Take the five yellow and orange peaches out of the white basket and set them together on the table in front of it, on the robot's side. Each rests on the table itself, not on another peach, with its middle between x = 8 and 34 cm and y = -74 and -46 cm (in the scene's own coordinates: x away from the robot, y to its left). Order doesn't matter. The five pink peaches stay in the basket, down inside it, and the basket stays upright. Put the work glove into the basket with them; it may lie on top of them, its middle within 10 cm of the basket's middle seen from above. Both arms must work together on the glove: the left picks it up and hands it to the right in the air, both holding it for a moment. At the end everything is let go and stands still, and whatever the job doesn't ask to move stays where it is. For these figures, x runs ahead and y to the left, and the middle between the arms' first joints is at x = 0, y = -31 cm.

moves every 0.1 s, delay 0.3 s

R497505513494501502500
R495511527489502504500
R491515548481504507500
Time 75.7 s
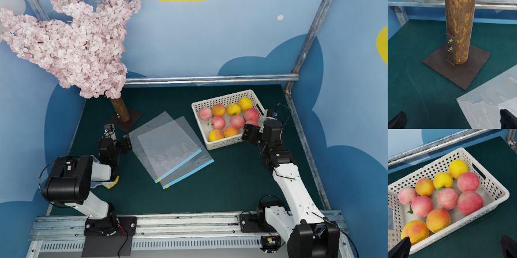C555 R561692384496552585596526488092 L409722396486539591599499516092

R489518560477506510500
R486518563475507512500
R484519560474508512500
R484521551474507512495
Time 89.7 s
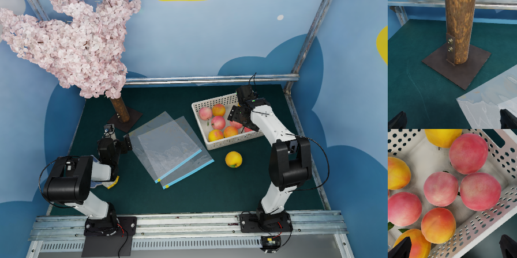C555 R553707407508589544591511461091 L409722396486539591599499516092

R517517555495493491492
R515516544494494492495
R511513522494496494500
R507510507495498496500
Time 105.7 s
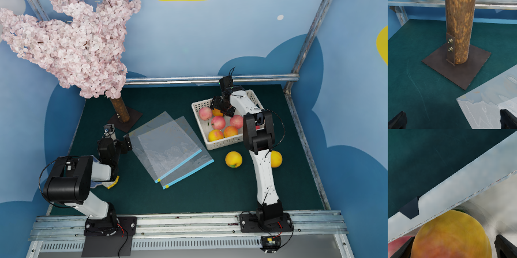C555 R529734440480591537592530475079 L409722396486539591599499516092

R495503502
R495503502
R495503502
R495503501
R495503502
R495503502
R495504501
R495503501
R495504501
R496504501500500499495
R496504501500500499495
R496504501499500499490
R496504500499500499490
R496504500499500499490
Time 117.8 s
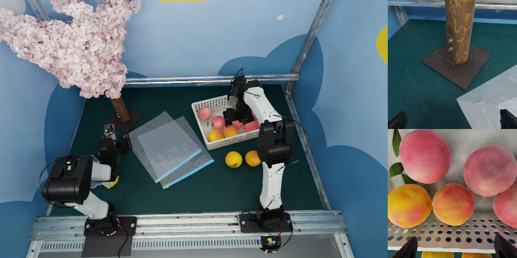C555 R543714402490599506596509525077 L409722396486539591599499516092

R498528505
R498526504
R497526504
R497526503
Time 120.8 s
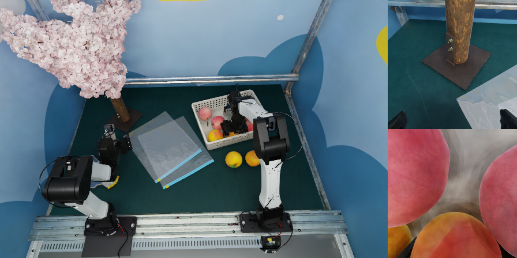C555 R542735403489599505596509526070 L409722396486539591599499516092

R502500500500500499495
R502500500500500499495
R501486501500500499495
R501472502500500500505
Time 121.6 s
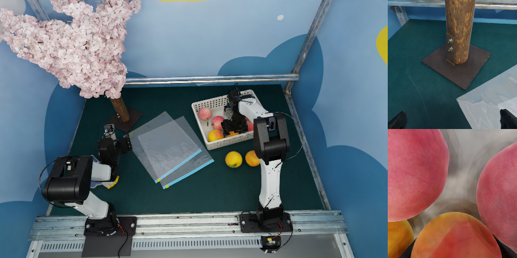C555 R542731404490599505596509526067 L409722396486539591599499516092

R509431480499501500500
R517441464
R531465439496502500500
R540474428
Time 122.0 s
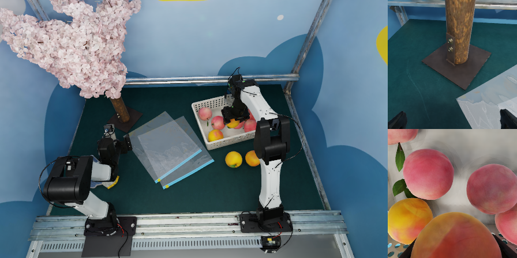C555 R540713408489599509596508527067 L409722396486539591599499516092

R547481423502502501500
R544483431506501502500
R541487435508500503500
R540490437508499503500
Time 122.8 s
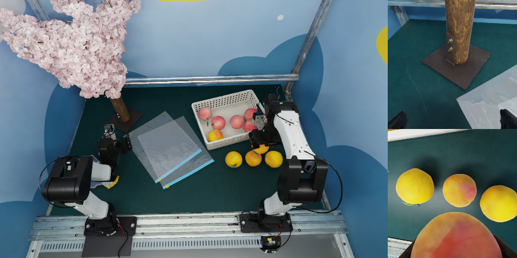C555 R566703365490599504598509518067 L409722396486539591599499516092

R503557495506494502500
R503558505508495501500
R504544513511497500500
R504532517511498500500
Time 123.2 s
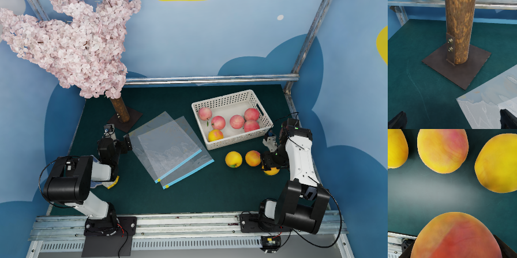C555 R573719347488599501598512518067 L409722396486539591599499516092

R504521519510498500500
R503517517509499500500
R501510513507499501524
R500503510506499501524
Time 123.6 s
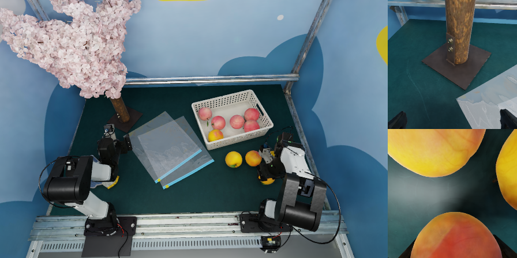C555 R574733346488599503597511520067 L409722396486539591599499516092

R500498509505499501515
R499497506504500501500
R498497504503500502500
R498497503503500502500
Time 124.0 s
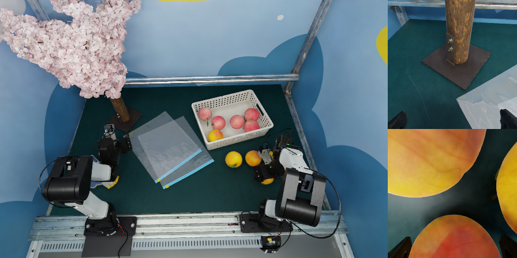C555 R574737348489599507597510520090 L409722396486539591599499516092

R498497503503500502500
R498497503503500502500
R498497502502500502500
R498497502502500502500
R498497502502500502500
R498497502502500502500
R498497502502500502500
R498497502502500502500
R498497502502500502500
R498497502502500502500
R498497502502500502500
R499497502
R499498502
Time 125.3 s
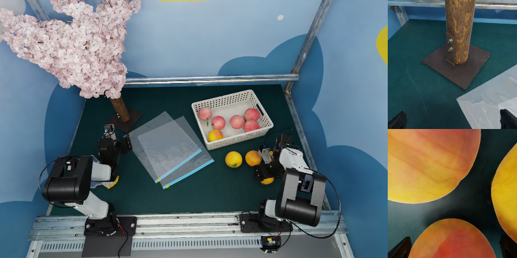C555 R574737349489599508597509521090 L409722396486539591599499516092

R500498502
R500498502
R502481502
R504464502
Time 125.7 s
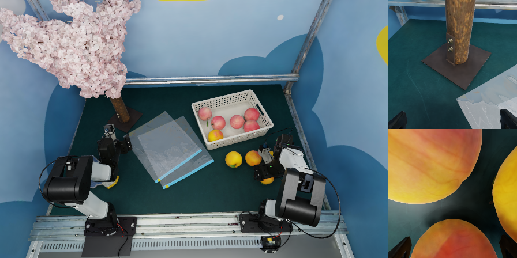C555 R574736350487599509597511520090 L409722396486539591599499516092

R506443503
R506432502
R490438507498498500500
R473447513494497501500
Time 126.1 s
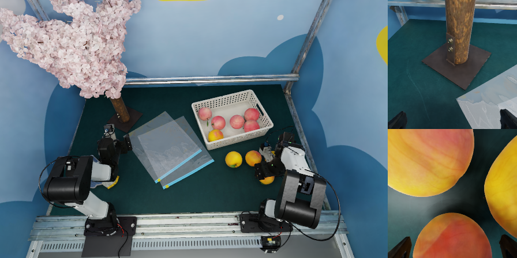C555 R575731351488599510597510520090 L409722396486539591599499516092

R453468526491498501500
R444485536490500500500
R442496543490504498500
R444498549492506496500
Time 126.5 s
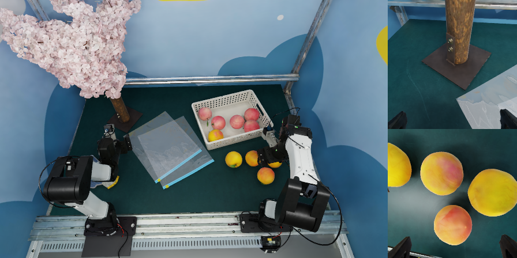C555 R572711358488598513596509525090 L409722396486539591599499516092

R446498553495507495500
R446500554496506495500
R447505551496505496500
R448509550495504496500
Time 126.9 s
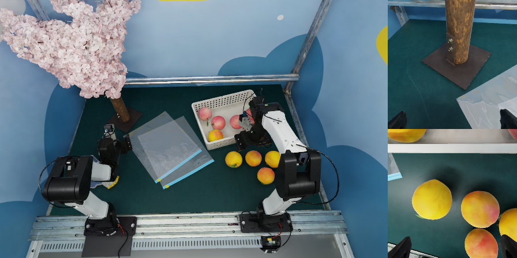C555 R548710376487599502595511529090 L409722396486539591599499516092

R456510541495504496500
R463509533495503495500
R481505514496503495500
R494501503497503496500
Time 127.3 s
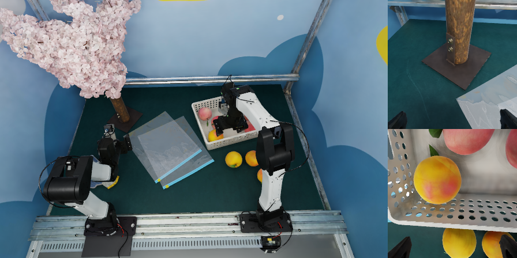C555 R529713395488599499595511529090 L409722396486539591599499516092

R504499494497502496500
R504498496499502496500
R503498499500501497500
R503498500500501497500
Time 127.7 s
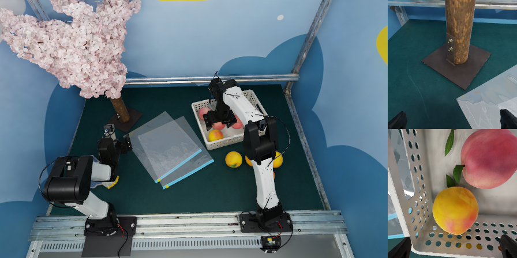C555 R523715398490599496596511527090 L409722396486539591599499516092

R502498500
R502498500
R502498501
R502498501
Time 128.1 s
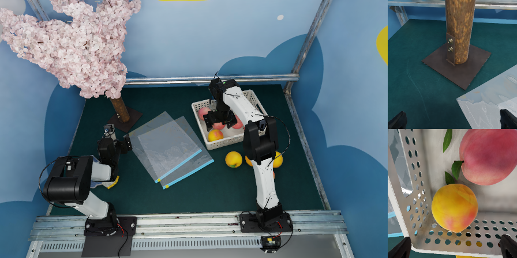C555 R524715398490599495596510526090 L409722396486539591599499516092

R502498502
R502498502
R502498502
R502498501
R502498501
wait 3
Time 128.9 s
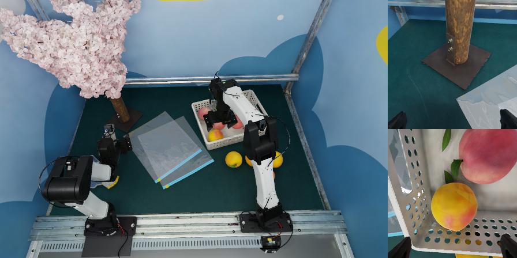C555 R524714398491599495596510526090 L409722396486539591599499516092

R501510500499500501495
R501521499498500504495
R500529498497500505500
R497529498498499506500
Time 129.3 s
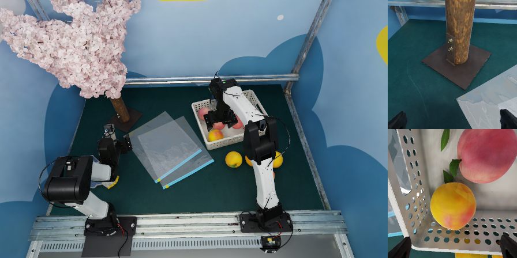C555 R524714398492600496596509526089 L409722396486539591599499516092

R496523503501499506500
R495522504502499505500
R494521503502499504500
R494521503502499503500
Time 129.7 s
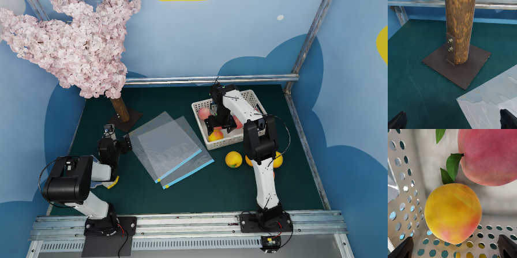C555 R524722396490599491596512525086 L409722396486539591599499516092

R494521502502499503500
R495522501
R495521501
R495519501
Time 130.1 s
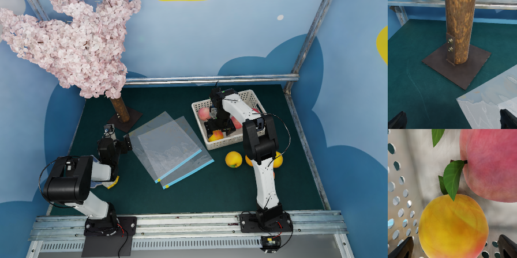C555 R524728397488599493596513525086 L409722396486539591599499516092

R495514501
R496511499
R496508498
R496507497
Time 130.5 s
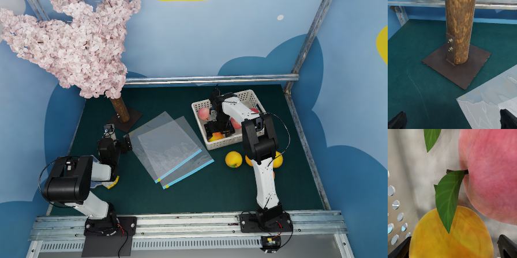C555 R523732397487599494596514526086 L409722396486539591599499516092

R497507496
R497507495
R497507495
R497506495
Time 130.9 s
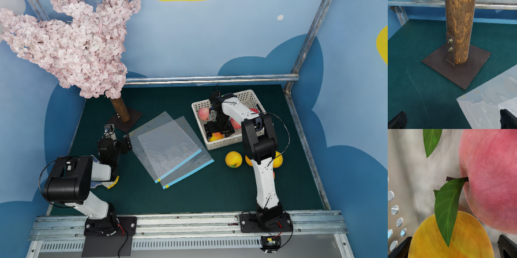C555 R523733398487599495596514526086 L409722396486539591599499516092

R497506495
R497506496
R497506496
R497506496
R497506496
R497506496498499501495
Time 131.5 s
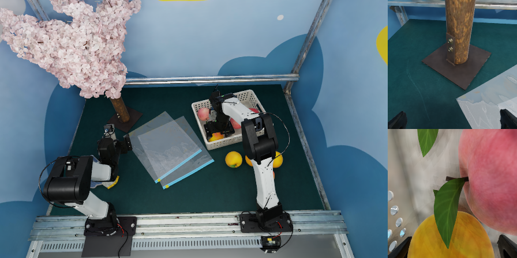C555 R523733398487599495596514526086 L409722396486539591599499516092

R497506496498499501495
R498505497498499500490
R498503497499500500490
R498502498499500500490
R499502498499500500490
R499501498500500500490
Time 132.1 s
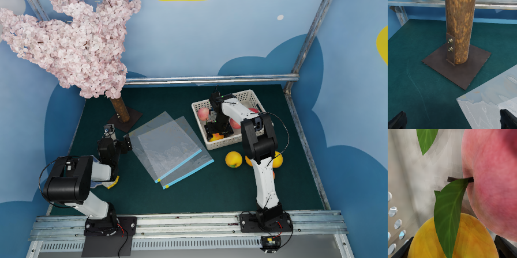C555 R523734397486599494596515526076 L409722396486539591599499516092

R499501498500500500490
R499502498499500500490
R499501498499500500495
R499501498499500500495
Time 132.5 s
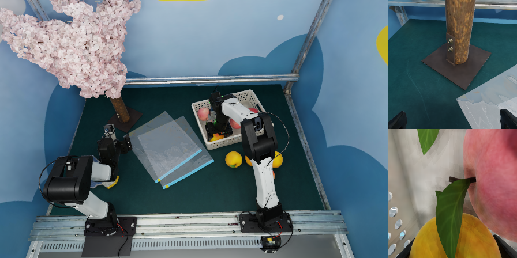C555 R523734397486599494596515526071 L409722396486539591599499516092

R499488500499500500495
R498475502499500500505
R498458504502500501500
R498447504504500502500
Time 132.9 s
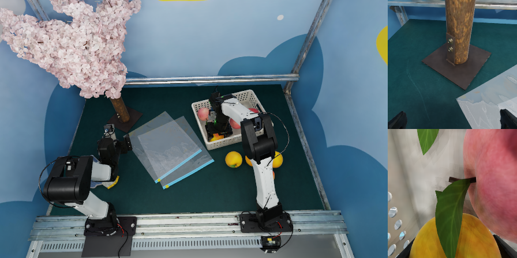C555 R523734397486599493596515526071 L409722396486539591599499516092

R500439501507499504500
R500428500511499505500
R506421491512498503500
R510419483512496500500
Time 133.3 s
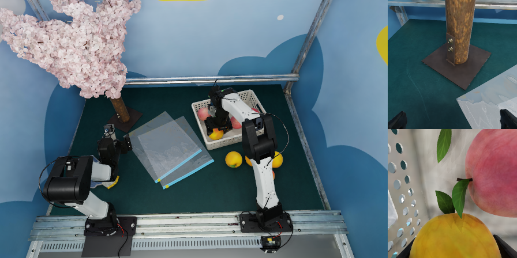C555 R522725400486599495595515526071 L409722396486539591599499516092

R525442461511492493500
R537466443510488486500
R545484429510486480500
R545489434513484479500
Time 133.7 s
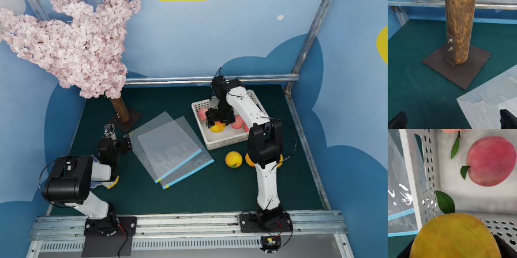C555 R523707398483598504595515529071 L409722396486539591599499516092

R545490441516483478500
R546491444517483478500
R544502450517485480500
R542513454515487481500
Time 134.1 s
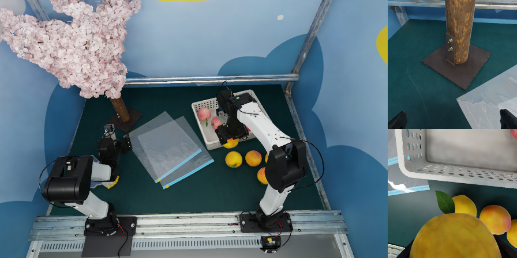C555 R537703369502600508590495544071 L409722396486539591599499516092

R531533472512491486500
R520546489510495491500
R510553504509498496500
R503553510509499499500
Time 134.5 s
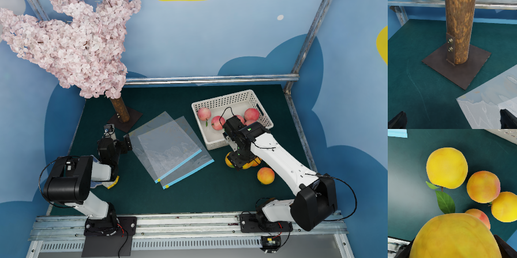C555 R548707352515597518581477555071 L409722396486539591599499516092

R497539515510499501500
R495528517510499502500
R494518518510499502500
R496515515509499501500
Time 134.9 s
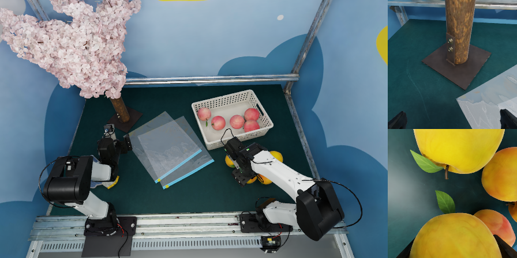C555 R554726346522596518577472557071 L409722396486539591599499516092

R498509512507499500521
R499503510506499500521
R499498509506499500513
R500497507505499499500
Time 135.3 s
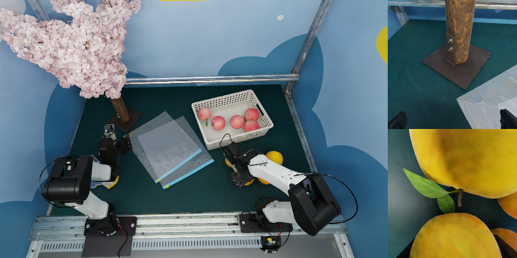C555 R552735348520595522578471556077 L409722396486539591599499516092

R502498505504499499500
R502498504503499499500
R503498503503500498500
R503498503503500498500
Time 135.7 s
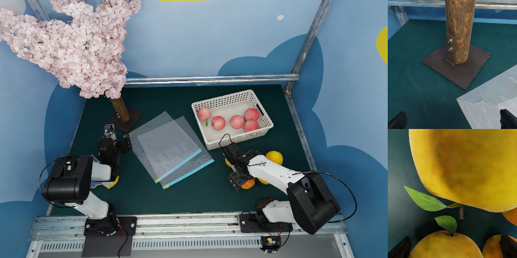C555 R552735349519595524578471556090 L409722396486539591599499516092

R503498503503500498500
R503498503503500498500
R503498503503500498500
R503498503503500498500
R503498503503500498500
R503498503503500498500
R502498503
R502498502
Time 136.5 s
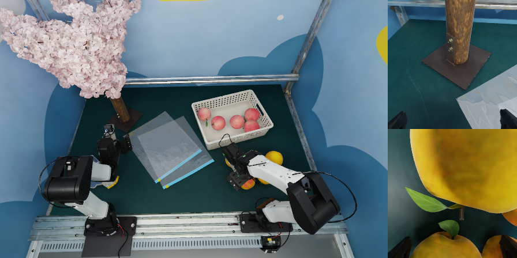C555 R552735349519595524578470556090 L409722396486539591599499516092

R501498502
R500498501
hold
hold
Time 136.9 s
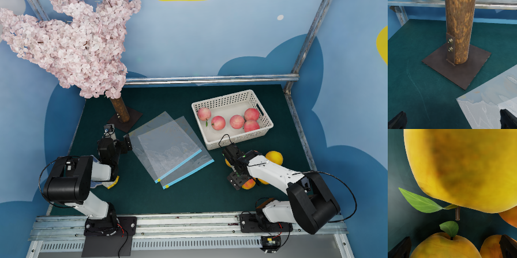C555 R552735350521594525577468555090 L409722396486539591599499516092

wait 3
R495483498 L497497493495496497500
R491467494 L495495487491492494500
R485448491 L491491480486487490500
R484437489500501501500 L488492477482483488500
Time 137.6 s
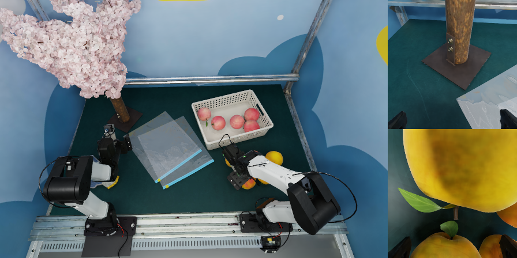C555 R552734350521594526577468555090 L409722395486539591599499516092

R473443493499501509500 L488501472477482487500
R464454498498500517500 L489510466473481486500
R450472508498497528500 L488515460470480485492
R438483516499494536500 L487513456468478484492
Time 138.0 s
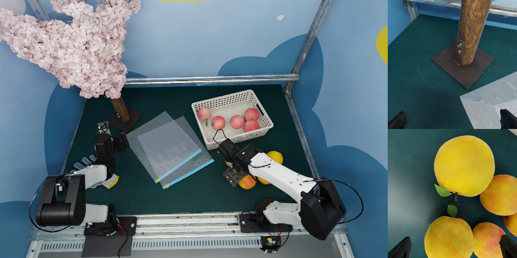C555 R545719350516594531577468556090 L406714392480546586596492527092

R430488524502490542500 L486510453468476483489
R425485531506486545500 L486509451467475483493
R426486531510482546500 L485510449467474483487
R428485528514479545500 L487513448466475482491
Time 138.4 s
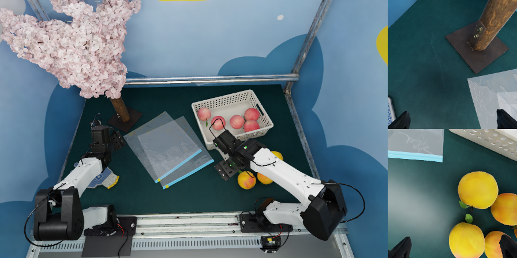C555 R530710352488594531581491558090 L403713385475570567587485548082

R435483524518476544500 L489514447465476481484
R439478522522474543500 L492512447466476480488
R448472516526472542500 L495510450468478481484
R455466509530471540500 L498508453471479482490
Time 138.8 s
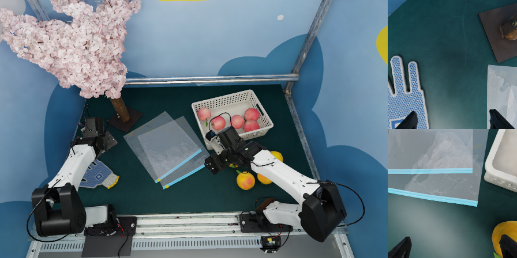C555 R515711358454582533574515566090 L398712378475586544572486568067

R464457500534469538495 L502507462478486487494
R470450494537468537495 L505504472485492492500
R478446489537469534490 L506502480490496496500
R484447485537471531490 L504500486493498497500
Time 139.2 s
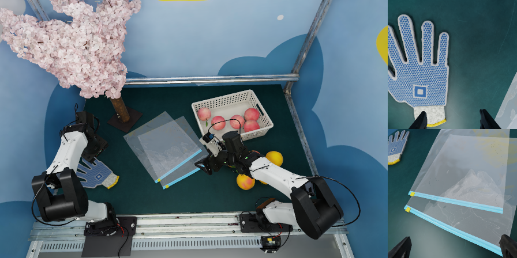C555 R503712360423556531551526582090 L394715368484597516553495585050

R489454487529478522490 L503499489494498498500
R493464490522485515492 L502499491495499499500
R496474494515490509495 L501499491495499499500
R499484497510494506500 L501499491495499499500
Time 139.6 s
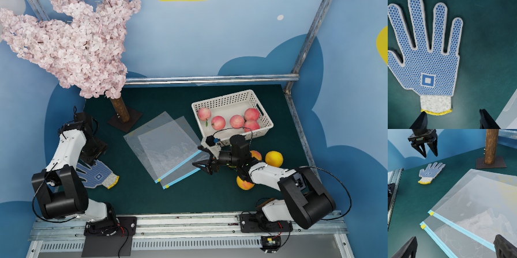C555 R498704358405524520524515596077 L395716365488599509549498587049

R500491498507496503500 L501500491495499499500
R500494499505497502500 L501499492495499499500
R501496499504497502500 L501499492495499499500
R501496499504497502500 L501499492495499499500
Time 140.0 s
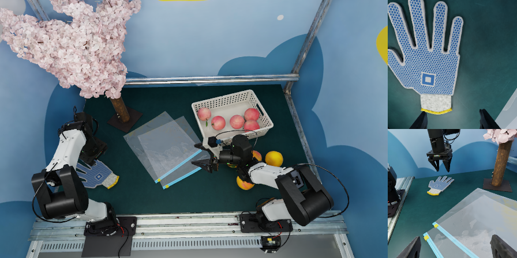C555 R496697357402513515515505599070 L395716364489599509549498587049

R501496499504497502500 L501500491495499499500
R501497500504498501500 L501500491495499499500
R501498500503498501500 L501500492496499499500
R501498500503498501500 L501500493497499499500
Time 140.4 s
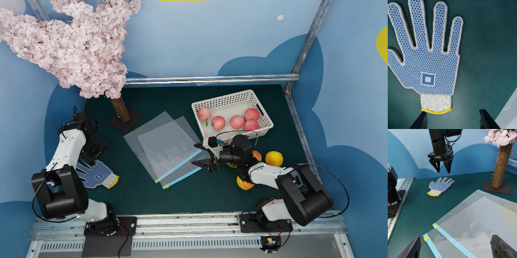C555 R496697356402512514515504599070 L395715364489599508549498587049

R501498500503498501500 L501500494497499500500
R501498500503498501500 L500500494497499500500
R501498500503498501500 L500500494497499500500
R501498500503498501500 L500500494497499500500
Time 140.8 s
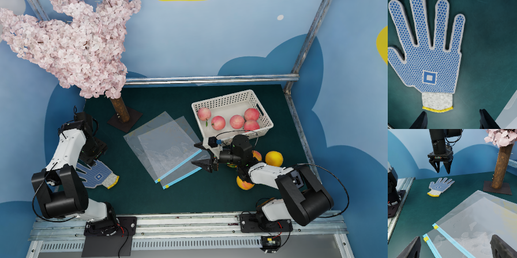C555 R496697356402512514515503599070 L395716364489599507549499587049

L500500494497499500500
L500500494497499500500
L500500494497499500500
L500500494497499500500
L500500495
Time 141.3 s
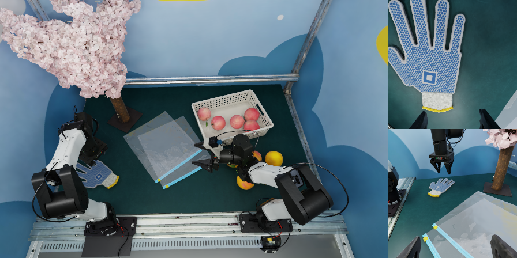C555 R497696356401511513513502599070 L395716364489599507549499587049

L500499497
hold
hold
hold
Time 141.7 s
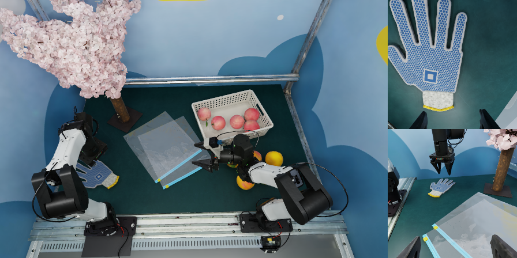C555 R497696356401511513513501599070 L395716363489599506548500588049

hold
L498514503498500497500
L497527505496500494500
L497539506495500491500
L499544507496501490500
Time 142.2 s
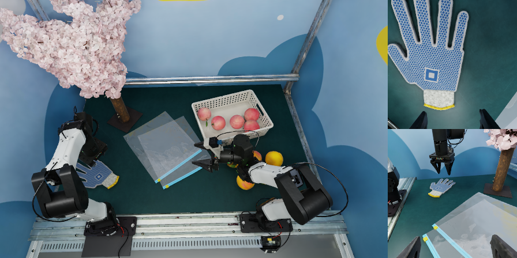C555 R497696356401510512513501599070 L395716363490599504548501588049

L502541506498501491500
L503536506500502493500
L503530505502502496500
L503526503502502497500
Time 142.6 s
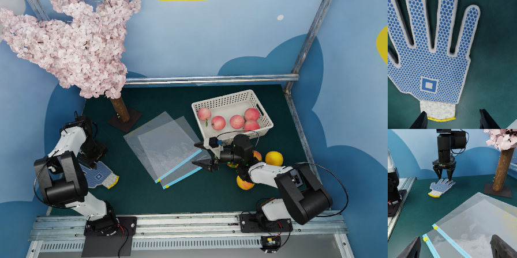C555 R497696356401510512513501599070 L393726364497600497546504589049

L503525501502502498500
L503525501502501498500
L503519500501501498460
L503512500501501498460
